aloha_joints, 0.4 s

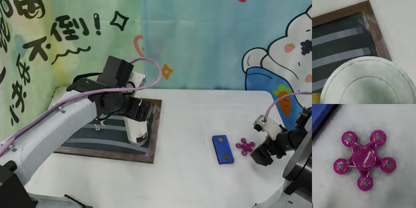R joints -35 95 57 -47 -27 -80, 283 -335 59, 32 33 -89, 72 -69 0, 94. L joints -22 75 64 -43 0 -1, 322 106 195, 55 -21 -80, -35 -94 0, 78. Camera -118 -2 726, 65 5 -76, 7 -100 -1
[-0.378, 1.307, 1.123, -0.749, -0.008, -0.013, 0.82, -0.606, 1.658, 1.000, -0.827, -0.477, -1.388, 1.00]

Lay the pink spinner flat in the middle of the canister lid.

[-0.376, 1.319, 1.096, -0.748, -0.009, -0.010, 0.71, -0.606, 1.658, 1.000, -0.827, -0.477, -1.388, 1.00]
